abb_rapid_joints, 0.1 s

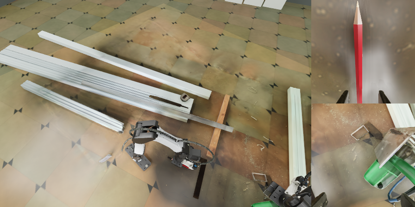R joints -13 77 97 -83 -5 -12, 279 -345 295, 46 -1 -89, 1 -100 2, 92. L joints -53 95 56 -53 0 18, 156 89 24, -3 3 -100, -95 -32 2, 38. Camera -164 -40 1095, 41 42 -81, 72 -70 0
T_ROB_R: MoveAbsJ [-12.6,77.4,97.2,-82.8,-5.3,-12.1], vmax, fine, tool0;
T_ROB_R: g_MoveTo 92.3;
T_ROB_L: MoveAbsJ [-53.1,95.4,55.9,-52.7,0.3,18.4], vmax, fine, tool0;
T_ROB_L: g_MoveTo 37.6;

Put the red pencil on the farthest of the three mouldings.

T_ROB_R: g_MoveTo 93.2;
T_ROB_L: MoveAbsJ [-52.9,97.1,54.5,-48.2,0.0,19.1], vmax, fine, tool0;
T_ROB_L: g_MoveTo 36.3;
